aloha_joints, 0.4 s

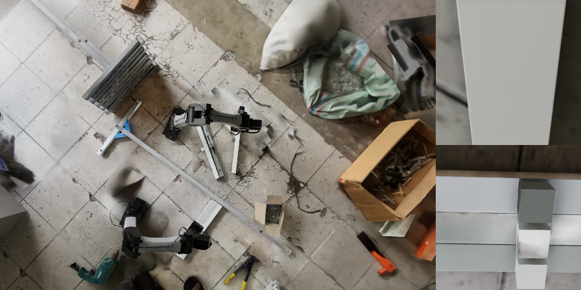R joints 16 112 88 -64 2 26, 365 -198 92, 5 -2 -100, -18 -98 1, 59. L joints 22 119 84 -57 0 -86, 350 438 32, -2 -1 -100, 95 31 -3, 24. Camera 326 233 1392, -3 4 -100, 91 42 -1
[0.377, 2.079, 1.468, -0.991, 0.008, -1.509, 0.26, 0.284, 1.957, 1.542, -1.114, 0.038, 0.459, 0.62]

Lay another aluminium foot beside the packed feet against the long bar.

[0.357, 1.995, 1.586, -1.172, 0.017, -1.523, 0.00, 0.765, 1.707, 1.327, -0.882, 0.450, 0.670, 0.64]
